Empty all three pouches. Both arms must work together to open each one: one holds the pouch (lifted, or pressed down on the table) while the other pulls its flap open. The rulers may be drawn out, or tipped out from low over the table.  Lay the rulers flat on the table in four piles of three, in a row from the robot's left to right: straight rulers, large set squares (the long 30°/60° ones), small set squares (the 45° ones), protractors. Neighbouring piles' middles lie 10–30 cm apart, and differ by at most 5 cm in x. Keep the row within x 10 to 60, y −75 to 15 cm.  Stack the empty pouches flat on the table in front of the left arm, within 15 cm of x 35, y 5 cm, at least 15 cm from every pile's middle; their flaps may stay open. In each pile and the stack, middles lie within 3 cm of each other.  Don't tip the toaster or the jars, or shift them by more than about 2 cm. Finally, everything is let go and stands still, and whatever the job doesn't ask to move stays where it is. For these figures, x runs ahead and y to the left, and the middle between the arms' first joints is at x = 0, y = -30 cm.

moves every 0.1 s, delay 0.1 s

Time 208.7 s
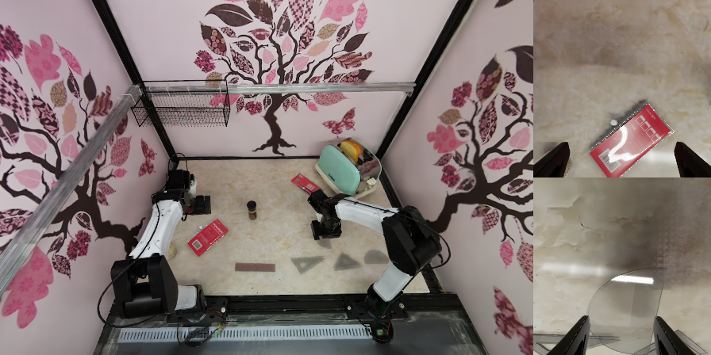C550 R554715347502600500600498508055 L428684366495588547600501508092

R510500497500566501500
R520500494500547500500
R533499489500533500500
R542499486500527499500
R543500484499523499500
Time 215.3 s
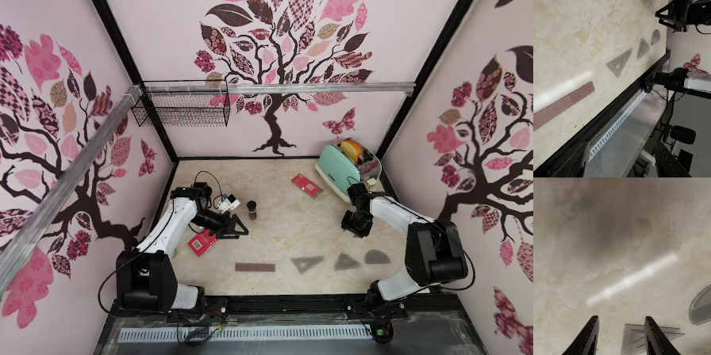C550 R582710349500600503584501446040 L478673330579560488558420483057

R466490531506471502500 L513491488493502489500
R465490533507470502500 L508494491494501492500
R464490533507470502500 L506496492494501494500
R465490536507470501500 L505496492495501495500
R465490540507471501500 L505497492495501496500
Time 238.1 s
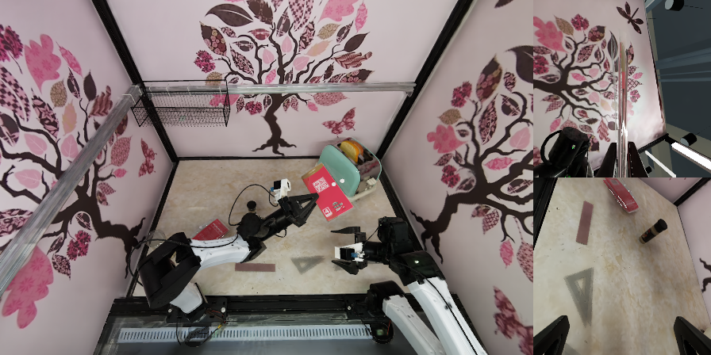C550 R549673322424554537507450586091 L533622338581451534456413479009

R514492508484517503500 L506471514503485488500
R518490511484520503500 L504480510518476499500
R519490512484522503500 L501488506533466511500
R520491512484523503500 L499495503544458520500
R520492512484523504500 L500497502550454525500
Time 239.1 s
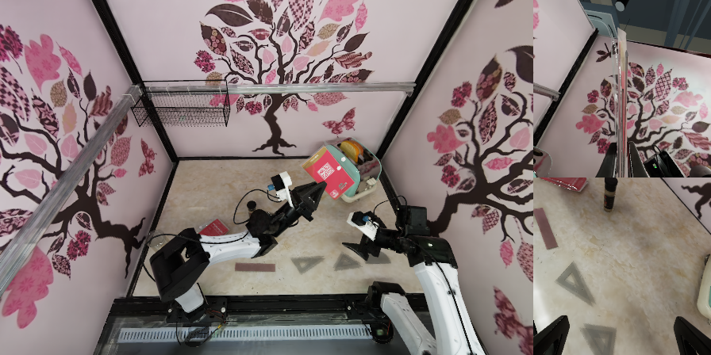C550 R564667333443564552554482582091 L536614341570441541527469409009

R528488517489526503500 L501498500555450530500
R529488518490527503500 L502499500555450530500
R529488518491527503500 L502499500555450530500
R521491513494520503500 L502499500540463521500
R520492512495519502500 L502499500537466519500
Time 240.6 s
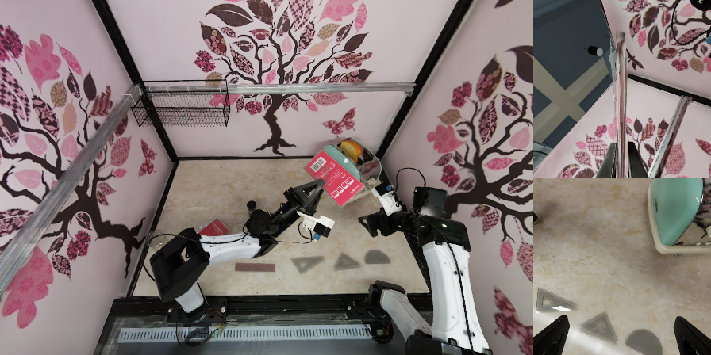C550 R583660344472573562592502539091 L537616342571441538555580522009

R508491508504505499500 L502499500504494500500
R506491507504504499500 L502499500501497499500
R506491507504503499500 L502499501
R506491507504503499500 L502499501499499497500
R505491507504503499500 L502499501498500497500
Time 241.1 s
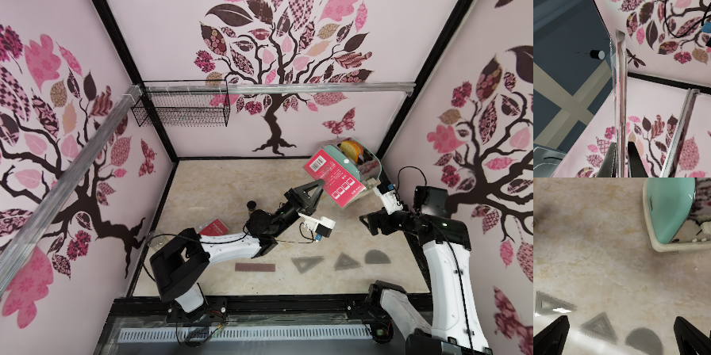C550 R585660344474573563594503535091 L537616342571441538549580533009

R504493506503502499500 L501499501498500497500
R503495504 L500499501498500497500
R502498502 L499498501
R501499501
hold
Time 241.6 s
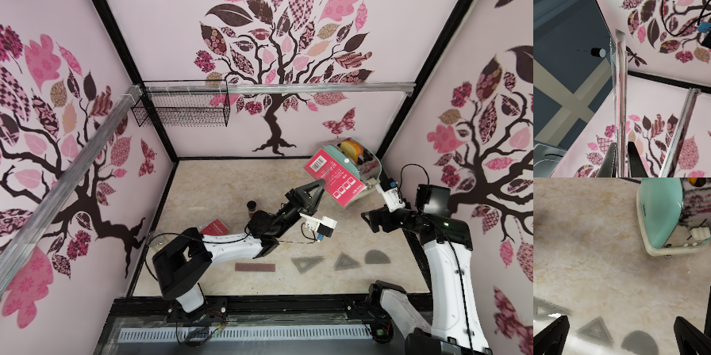C550 R586658346476572566594501533091 L538616343570440539550580533009

hold
hold
hold
L502511504499497503500
L503521509497493505500
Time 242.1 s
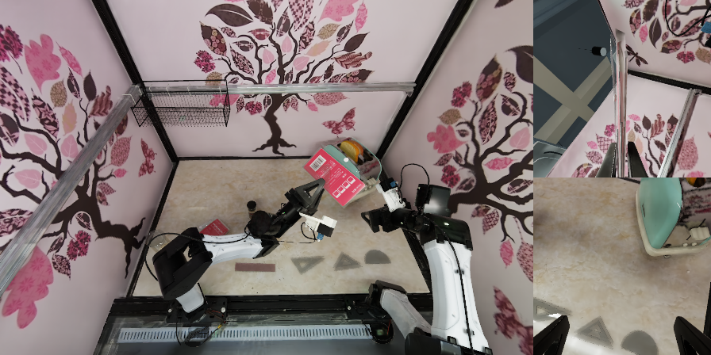C550 R586658346477572566595501533091 L537616343569439539552579532009

L505534515495489508500
L506544519494486510500
L505550521494485512500
L504553522493484512500
L502551521493484512500
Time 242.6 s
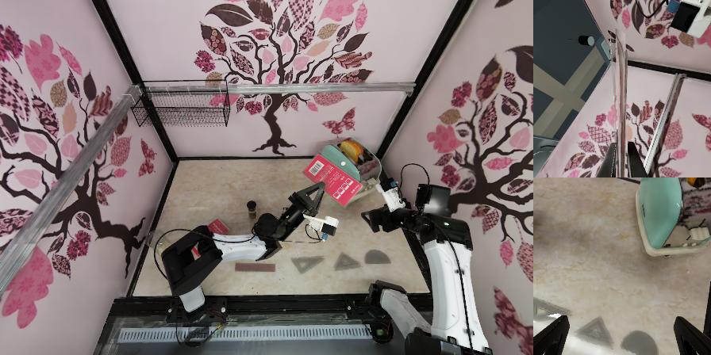C550 R586658346477572566595501533091 L540627348568447551542585531009

L501548520494484511500
L501548520493484511500
L501550520493483511500
L501548519493484511500
L500547520493484510500
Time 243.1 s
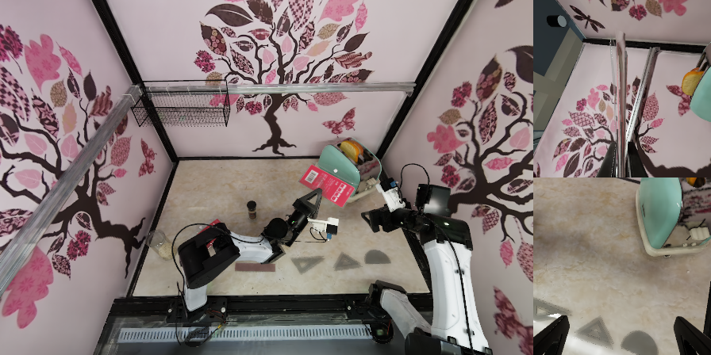C550 R586658346477572566595501533091 L542643355563459566528591529009

L500543521492484509500
L500540521492484508500
L501540520492484508500
L502542520492484508500
L502543520491485509500
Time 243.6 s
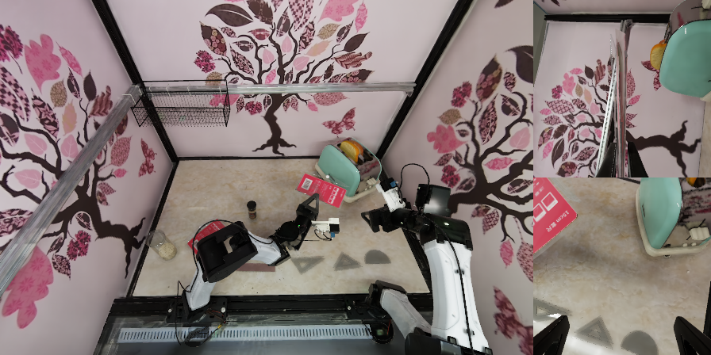C550 R586658346477572566595501533091 L543662363551475582514597522009

L501545520490485508500
L500545520489485507500
L501545519489485506500
L501547518488486506500
L501549518488486506500
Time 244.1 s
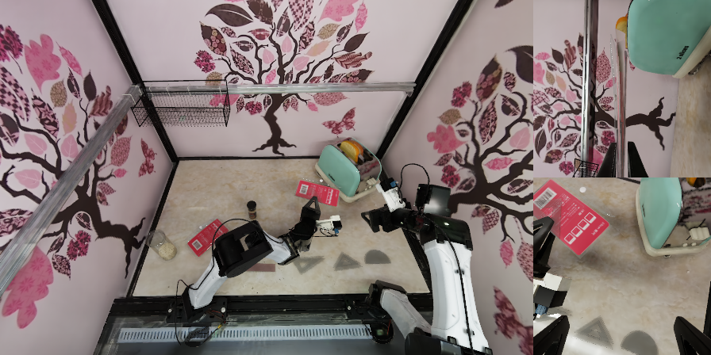C550 R586658346477572566595501533091 L545678371536488593503599512009

L500548518488486506500
L500550518488485505500
L499551518487485505500
L499550517487486505500
L497550514486487505500
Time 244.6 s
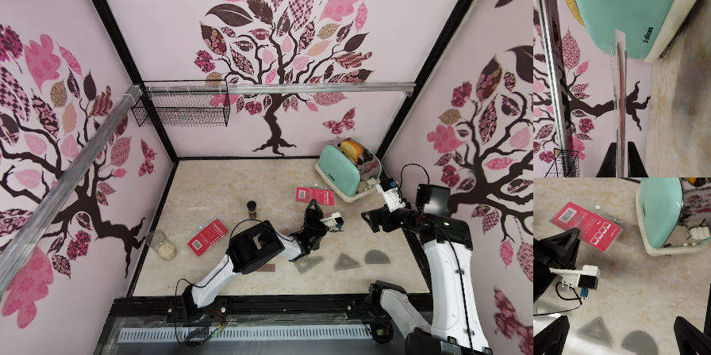C550 R586658346477572566595501533091 L546692378521500598500600500009

L495550512486489505500
L494548508486492505500
L493546505487495505500
L492538500487497505500
L492529497486498505500
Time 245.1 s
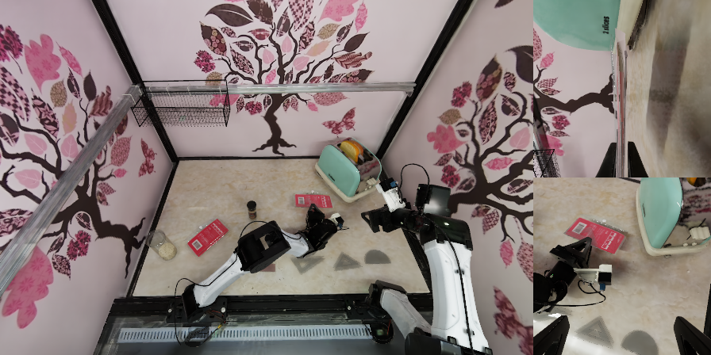C550 R586658346477572566595501533091 L548708381509516598498599484009

L493521495486499504500
L496515494486500503500
L496508490488501502500
L497501486489501501500
L498494483491501500500
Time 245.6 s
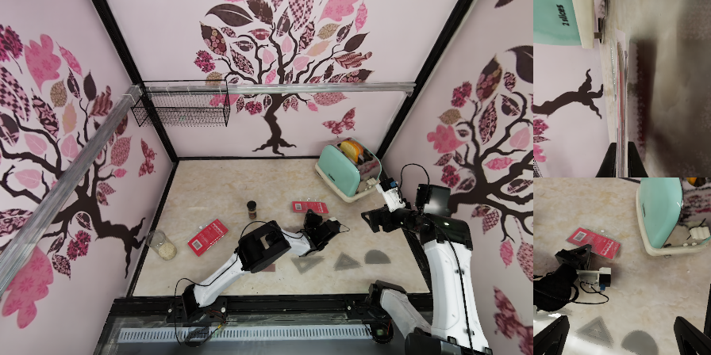C550 R586658346477572566595501533091 L546717379505530595495595470009

L498489481492501500500
L499489478493502501500
L497490478493501501500
L495491478493501501500
L493492478493500501500
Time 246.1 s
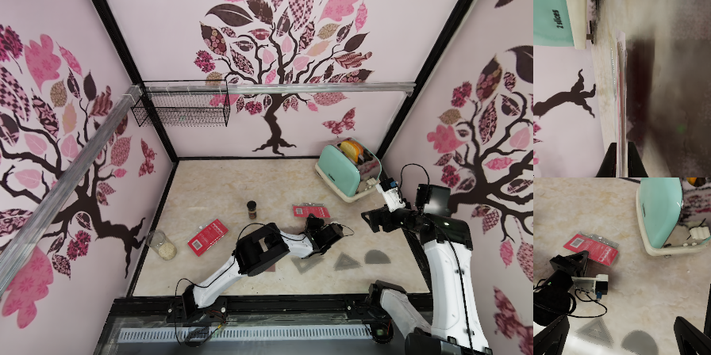C550 R586658346477572566595501533091 L546716373506537593495593463009

L492493478492500501500
L491494478492501502500
L490494478491501502500
L490494478491501502500
L490494478491500502500
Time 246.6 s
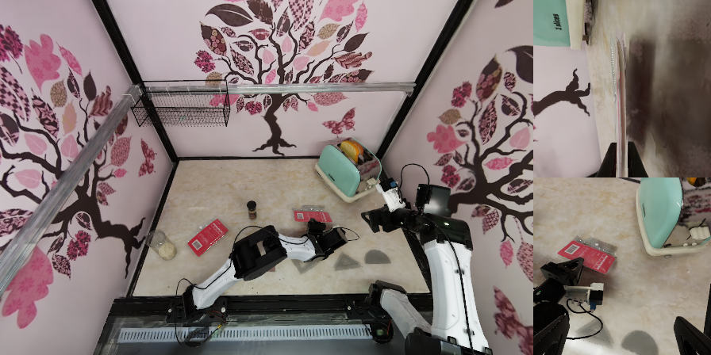C550 R586658346477572566595501533091 L546714365506543590496590458009

L490495478491500503500
L491496477491500503500
L491496477491501503500
L492495477490501502500
L492495477490501502500
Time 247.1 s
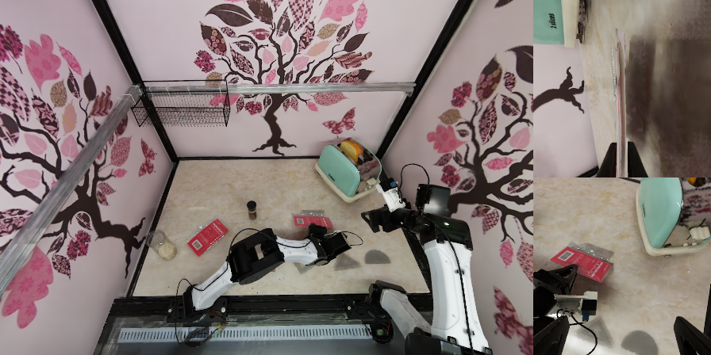C550 R586658346477572566595501533091 L546712359506548587495588452009

L492495477488501502500
L493494478486501502500
L492493478484501503500
L492493477483501503500
L491494476482501504500
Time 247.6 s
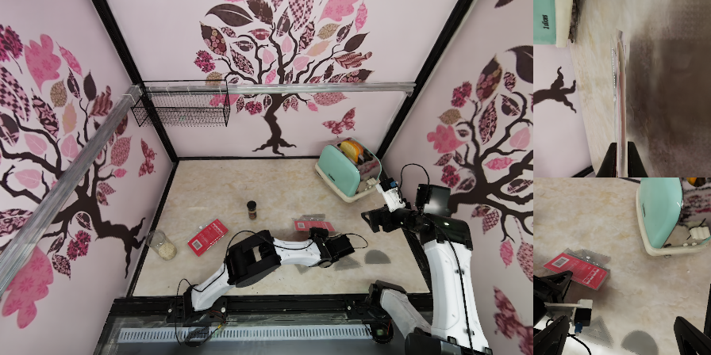C550 R586658346477572566595501533091 L546710353506556583496583444009

L490495475481501504500
L489495474480501504500
L488494475481501504500
L487494474480501504500
L487495473480502504500
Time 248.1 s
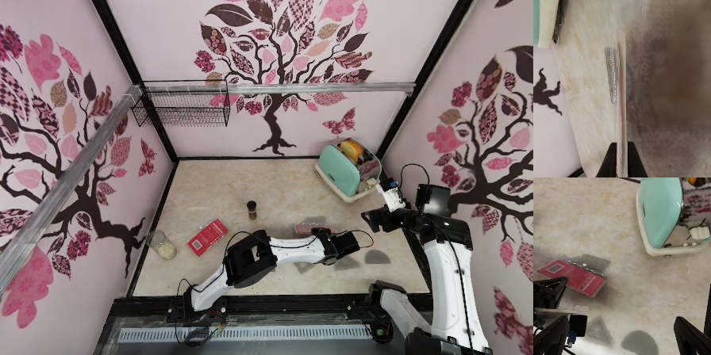C550 R586658346477572566595501533091 L546707348505567574496574433009

L487497471481502504500
L487498471483502504500
L487500470485501504500
L487502468487501504500
L487502468488501504500
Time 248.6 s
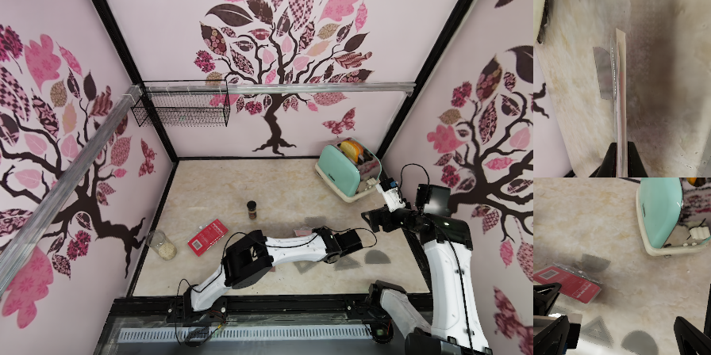C550 R586658346477572566595501533091 L546704342505576565496565424009

L487502468488501504500
L487495471489501504500
L487486475490501504500
L487475478496501504500
L487464482502501503500
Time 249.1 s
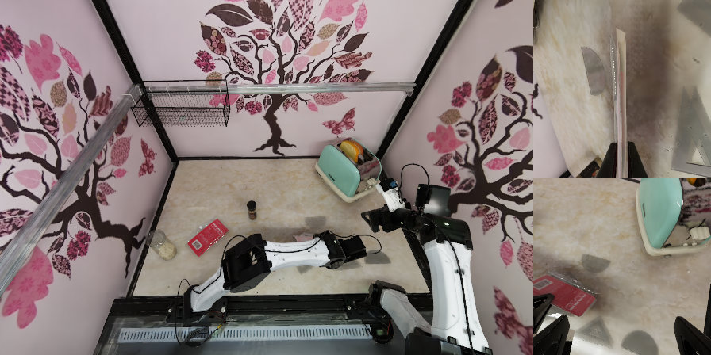C550 R586658346477572566595501533091 L546703335505579561495561421009

L487459485511500502500
L486454489519499501500
L486453492525499501500
L484454495527498502500
L482457497529497503500
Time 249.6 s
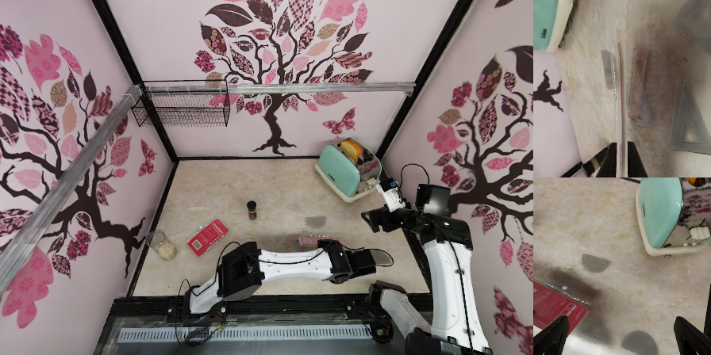C550 R586658346477572566595501533091 L547691328509569572494573431009

L482458499529496502500
L481467502522497503500
L482475504515497503500
L483482506509497503500
L485486506505498503500
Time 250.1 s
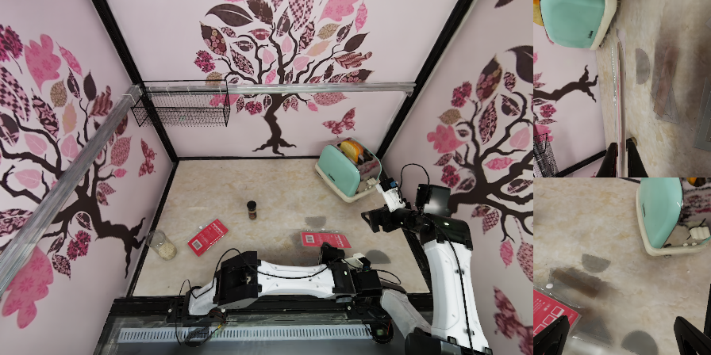C550 R586658346477572566595501533091 L547682325509549587495587452009

L485488505504498503500
L485489504503499504500
L487491504502499503500
L491494503501499503500
L495499502
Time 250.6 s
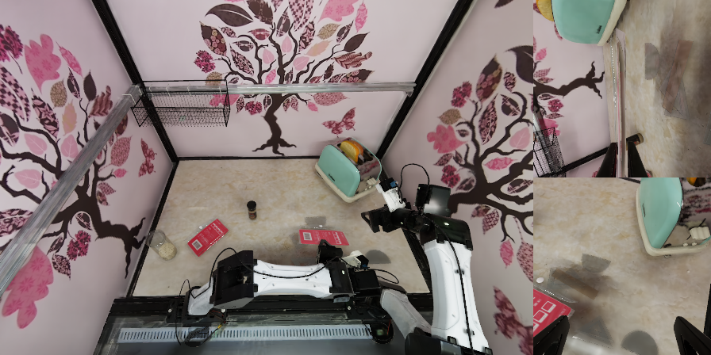C550 R586658346477572566595501533091 L544679326508546589495589455009

L497502502
L500503502
L501502501
L502502500
L502502500
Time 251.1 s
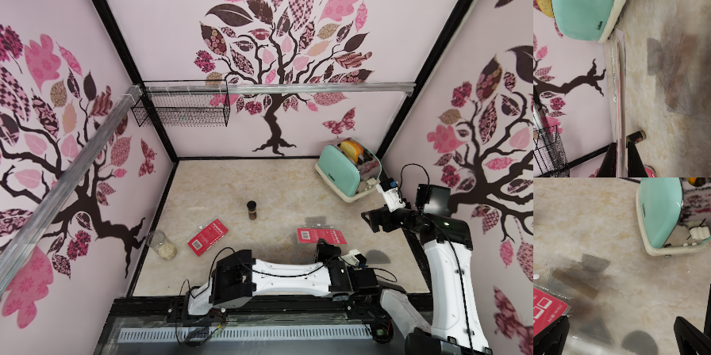C550 R586658346477572566595501533091 L543678327506545589494589455009

L502502500
L502502500
L502502500
L502502500
L502502500
L502502500
L491504502499499502500
L479506504499498504500
L465508506498497508500
L455506507498496509500
L452499506498495507500
L451497506497495506500
L450500505497495507500
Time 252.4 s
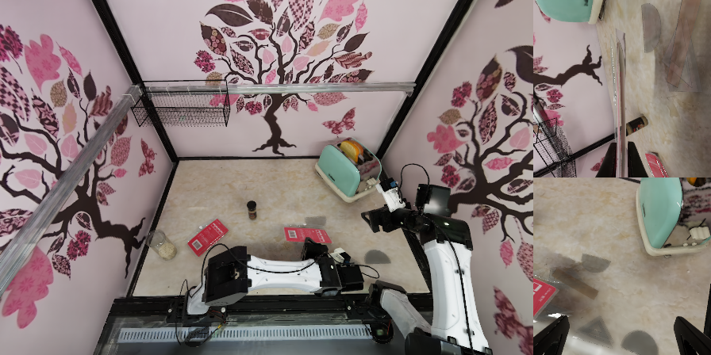C550 R586658346477572566595501533091 L532682330498546589486588454009

L449503505497495508500
L449505505496495509500
L449506505496495509500
L449505504496495509500
L449506504496495509500
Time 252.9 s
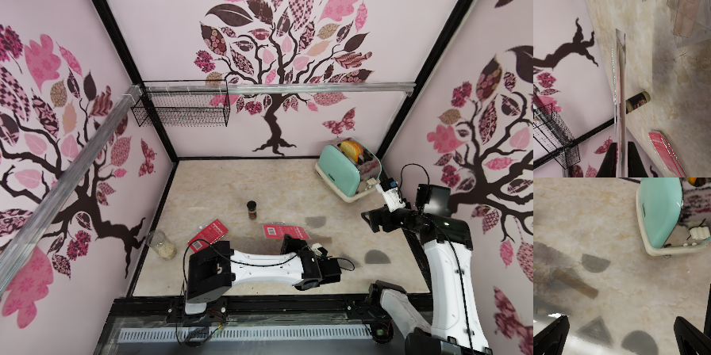C550 R586658346477572566595501533091 L512684334486546587480585451009

L449506503495495510500
L449507503495495511500
L449507503496494508500
L449507503498492504500
L451506503499491501500
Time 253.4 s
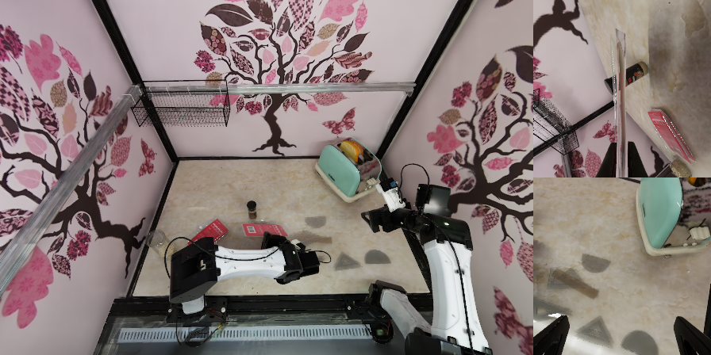C550 R586658346477572566595501533091 L495686337475546585476582448009

L453506503502489497500
L453506503504487494500
L456506503505487492500
L455505505506486491500
L455505505508486491500
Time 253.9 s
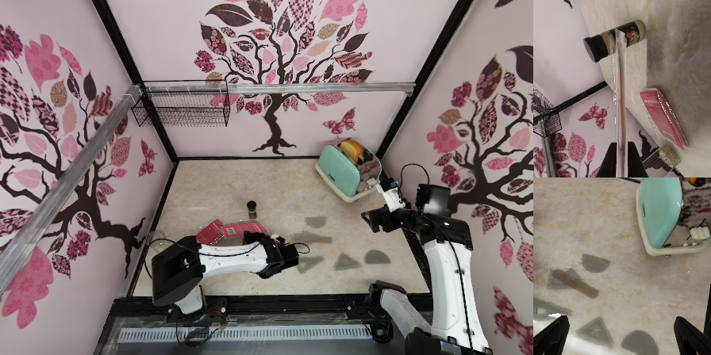C550 R586658346477572566595501533091 L475689340461546580487583446009

L457504505508487491500
L457505505508487492500
L457504506508487491500
L459505506508487492500
L462505505508488493500
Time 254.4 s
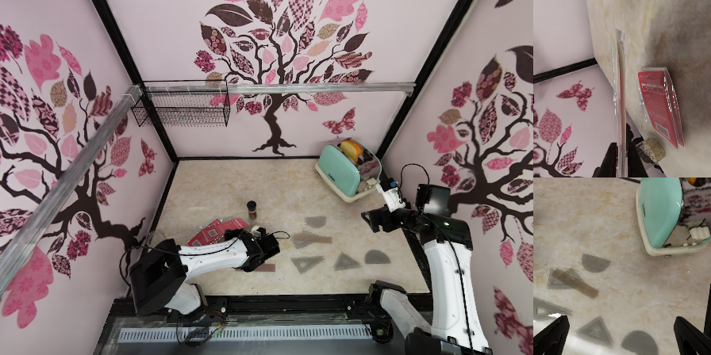C550 R586658346477572566595501533091 L457691343450545574508587452009

L467505505507490494500
L471504504506492495500
L476503504505494496500
L481502503504496498500
L485503502502497499500
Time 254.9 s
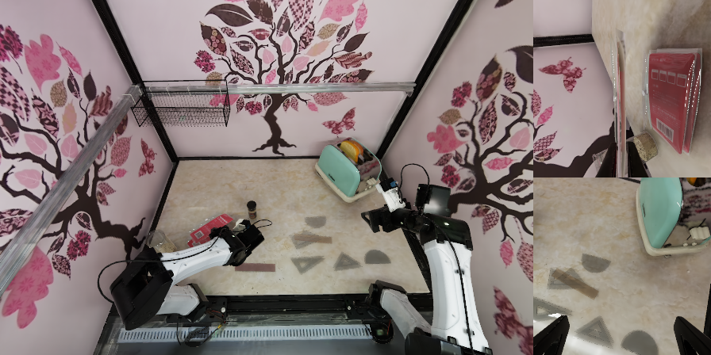C550 R586658346477572566595501533091 L444693345443544569523589462009

L487503501502498500500
L488503500501499500500
L489503499501499500500
L489503499501499499500
L490503499501498499500
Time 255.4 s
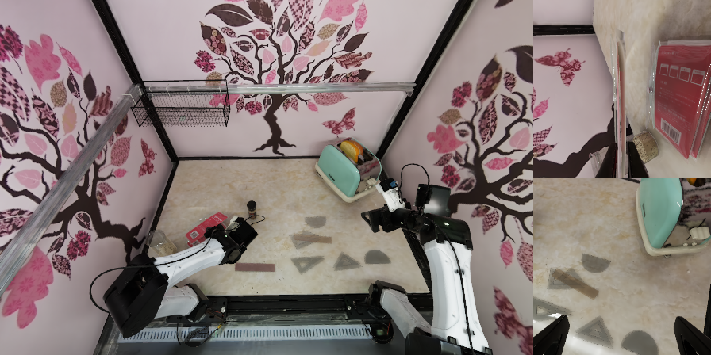C550 R586658346477572566595501533091 L439693346441544568526590465009

L491504499
L495504498
L497504497
L498503497
L498503497
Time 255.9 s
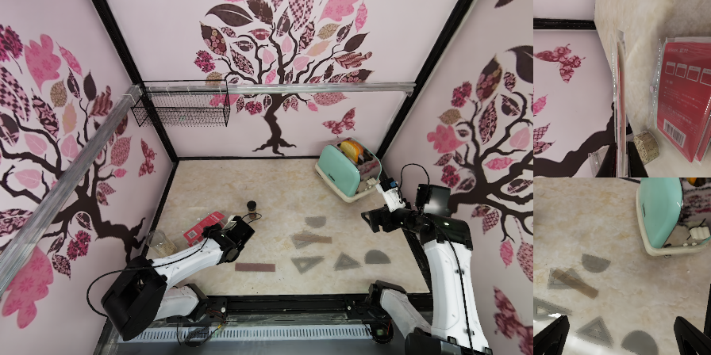C550 R586658346477572566595501533091 L437693347439543567528590467009

L498504496
L498503497
L499502498
hold
hold
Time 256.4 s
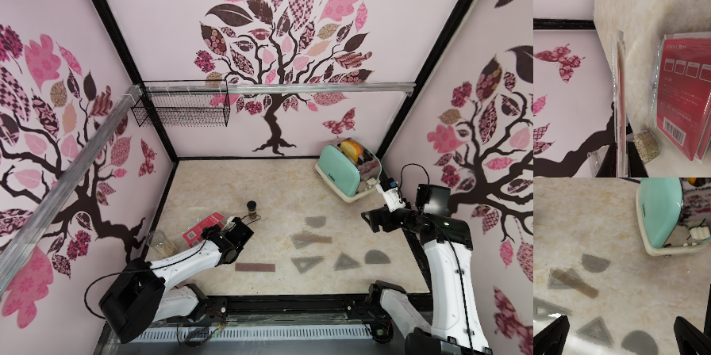C550 R586658346477572566595501533091 L437694346440543567527590466009

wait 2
L497505505500498500500
L493508510500496499500
L491513512500495500500
L493516513499496500500
R495508503499495495494 L498520510
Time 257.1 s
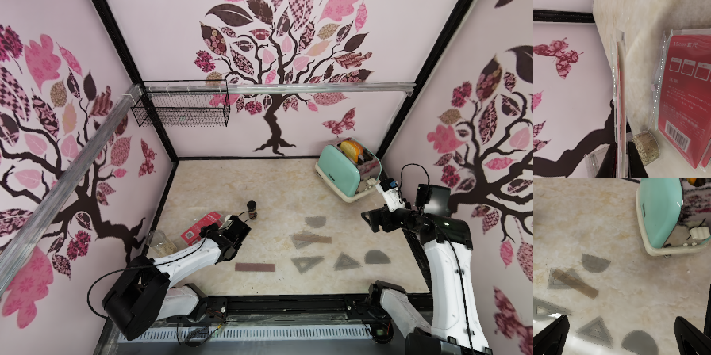C550 R586658346477572566595501533091 L434696348436543564529590467009

R490516507497489490494 L501523507
R487524510496485485489 L503524504
R488529512496484482492 L503524504
R491531512496485481500 L503519504
R493529512497485480500 L504515504
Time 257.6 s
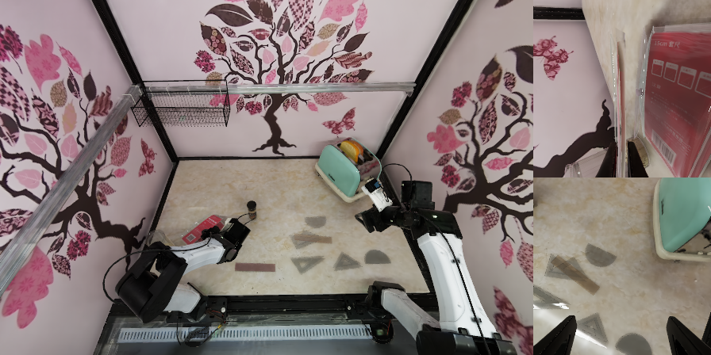C550 R580664349475578558587493548078 L433705349435544563528590466009

R493529513497485480500 L504512504
R493529513497484480500 L503512504
R492529513497483481500 L502509502
R491531513496483481500 L502506501
R490532513495482482500 L502507500500500499516
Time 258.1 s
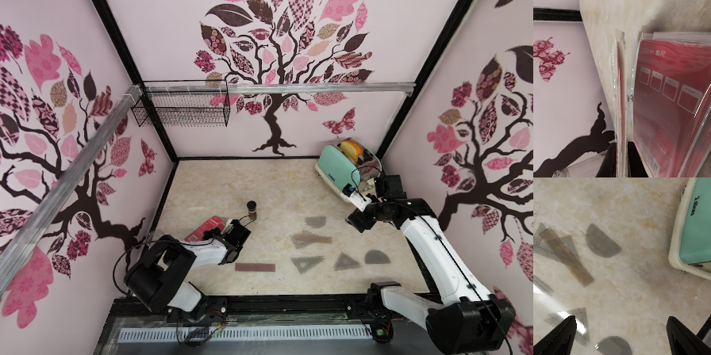C550 R574673353479585548573481566078 L433708350436543563529590468009

R488533512494482483500 L502509499499500500516
R488532513494481484500 L503511498499500500511
R487529514494481485500 L504512497
R487526516495480486500 L504511497
R486524517495480486500 L504511497
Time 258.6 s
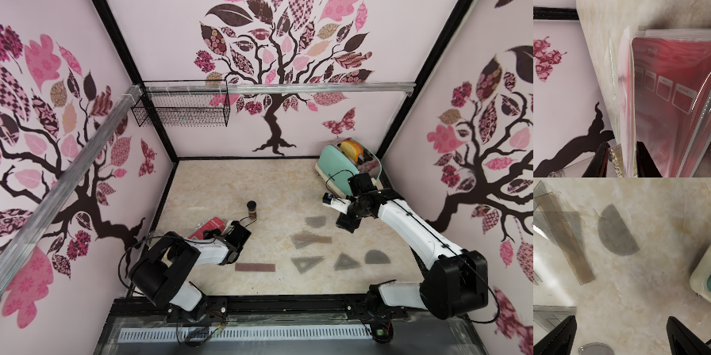C550 R567689357486594530548479585078 L433711349435544563528590467024

R485525516494479487500 L504508498
R484527515493479488500 L503505499
R484530514491479489500 L508502495
R484531513490479490500 L512501490
R484531512489478490500 L516500486
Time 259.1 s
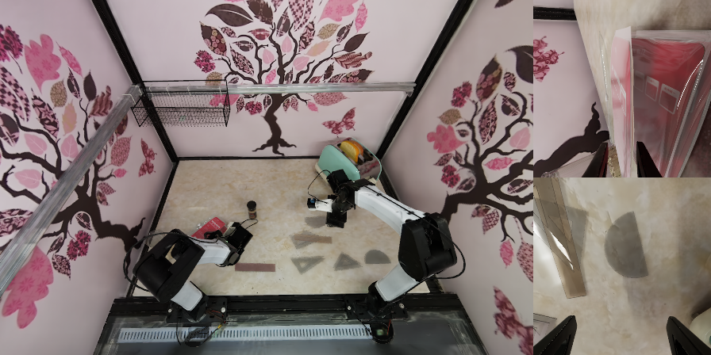C550 R559699363492598519524484596078 L434712349436544563529590467024

R484531510488478490500 L515497485
R488527505489481491500 L514496484
R492523499490484491500 L512495482501497501500
R500514493492489493500 L507488485501497502500
R503507491494493494500 L502480488501497502500
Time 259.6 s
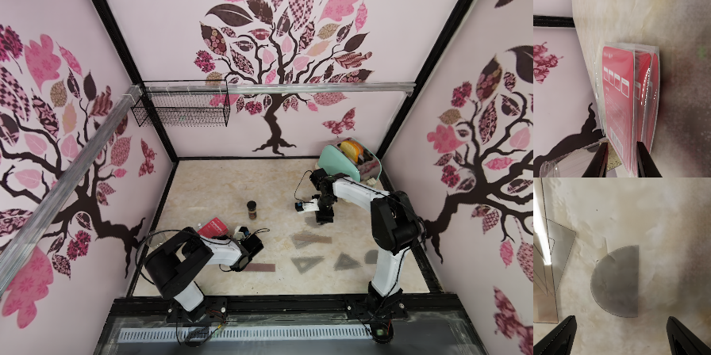C550 R551711371497600507499493600078 L442712344439545565531589467024

R506503490495496496500 L499467492500497502500
R506503490495498496500 L499457494
R505503491495498496500 L500461496
R505503491495498496500 L497473497501496497540
R505504492496499497500 L494484497503494492540
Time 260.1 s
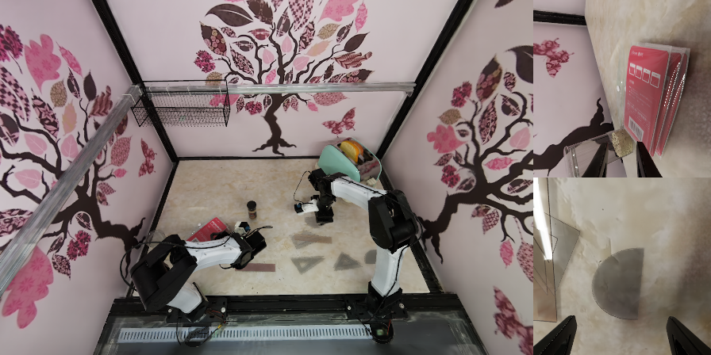C550 R551711370498600505495495600078 L444701343438545565534589470024

R503504493497499497500 L494488500505492486540
R502503495 L495489504507490481529
R501502497 L495491507508490479519
R501502498 L497493510508490477505
L498494511509491476500
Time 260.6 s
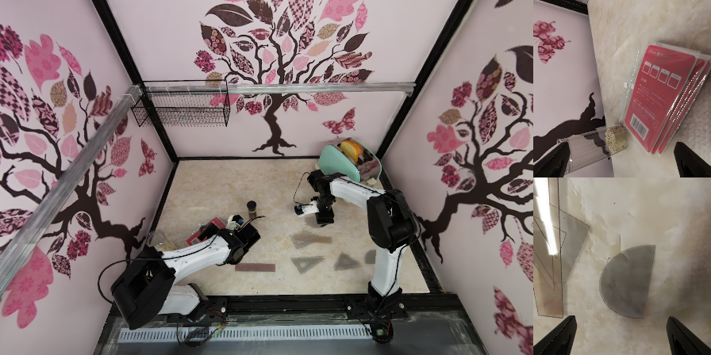C550 R551712369501600502494498600078 L441696343440550562550584480092

L499495512509492477500
L499496512508493477500
L499498512508493477500
L497497514505494477500
L496496517502495476500
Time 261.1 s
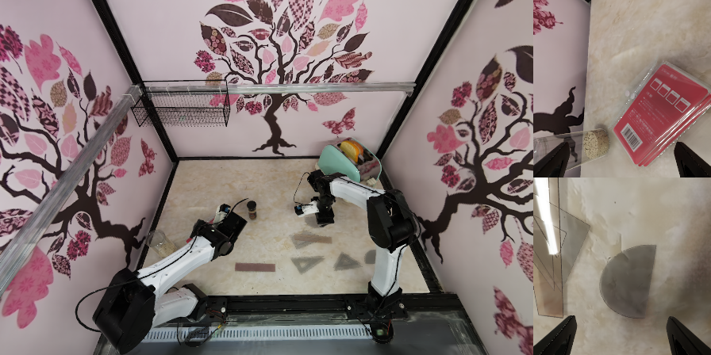C550 R552712368501600502494498600078 L438693348448560561576565501092

L495494520500496475500
L498489524500498473500
L500484529501499472500
L500483531501500472500
L505488524500503480500
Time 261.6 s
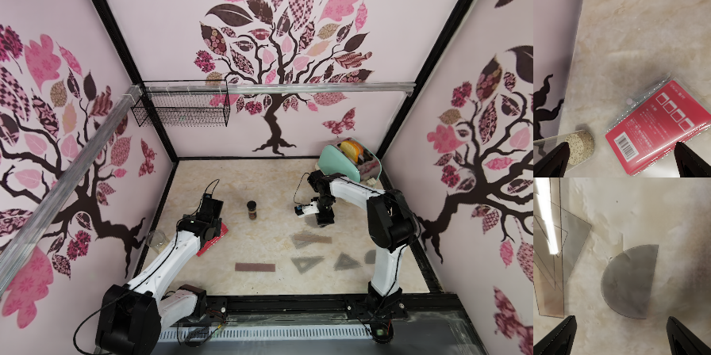C550 R552713368501600501494499600078 L430690354461574555591539512092

L506492521497505481500
L506493519495506482500
L502491519495505482500
L503491516496505484500
L506494512496505487500
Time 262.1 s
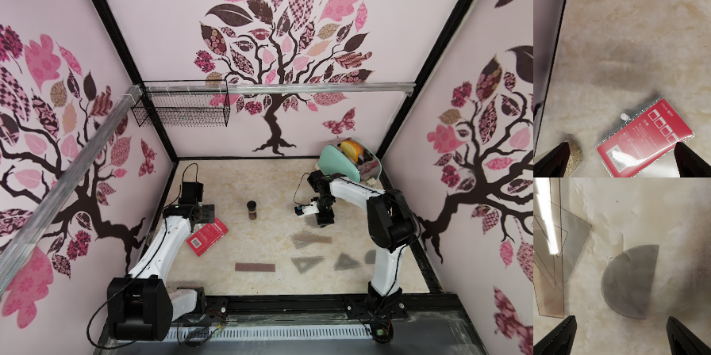C550 R552713368501600501494499600078 L428687361477583551597518513092

L506495510496505489500
L504495510497504490500
L503495509497504490500
L502494510497503491500
L503494510498503492500
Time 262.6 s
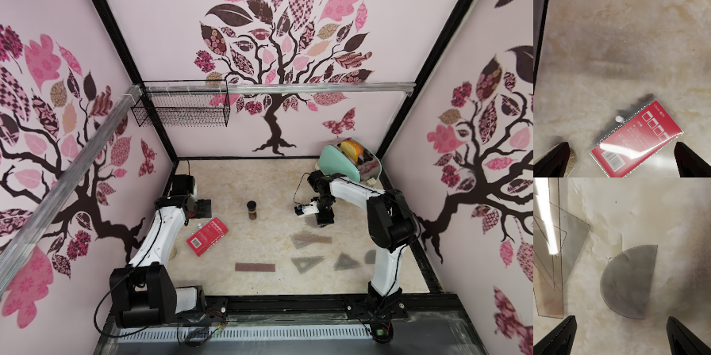C550 R552713368501600502494498600078 L427686364488587548599508512092

L504495508499503494500
L505497505499503496500
L505497504500503497500
L504496505500502498500
L504496506501502498500
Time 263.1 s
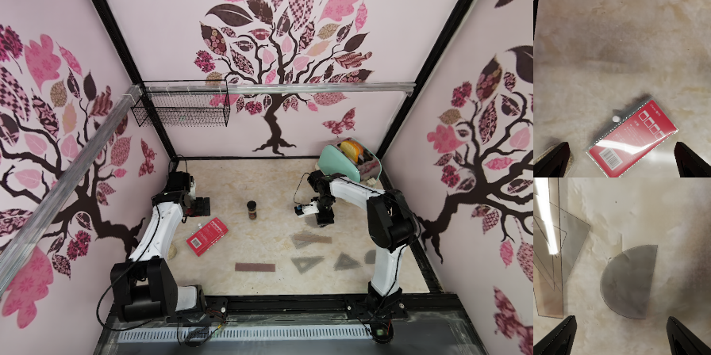C550 R552713368501600502494498600078 L427685364492589546599503510092

L502497505
L502499503
L501499502
hold
hold
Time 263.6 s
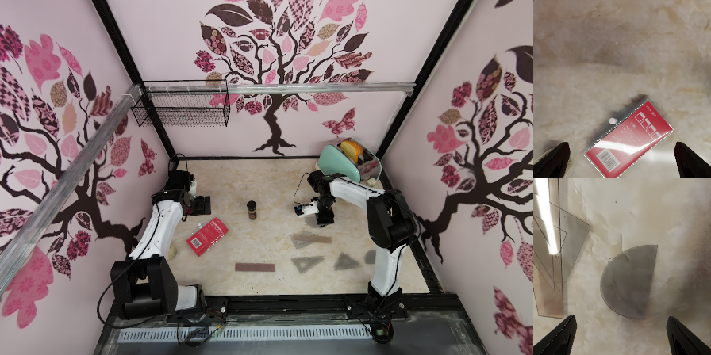C550 R552713368501600502494498600078 L428685366495588546600502509092

hold
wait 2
R500506501
R499512501500499501500
R499518502
R498522502500498500500
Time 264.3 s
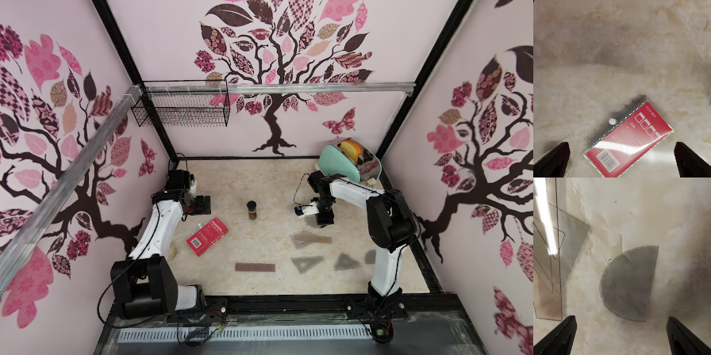C550 R552714368501600502494498600078 L428684366495588546600501509092

R498522503
R498521503
R498516503
R498513502
R499512501
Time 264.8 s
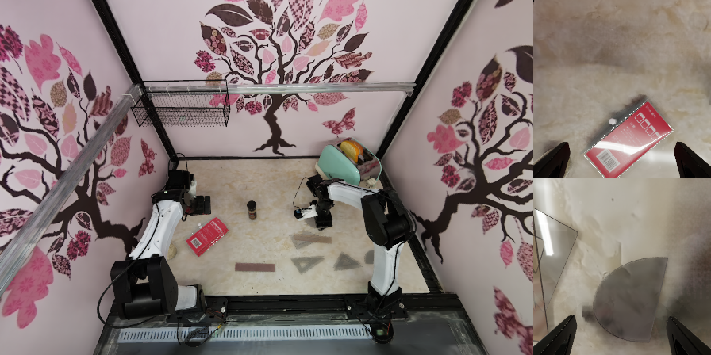C550 R552720368501600502493498600078 L428684366495588546600501509092

R499512501
R499511500
R499509500
R500506499
R500506499
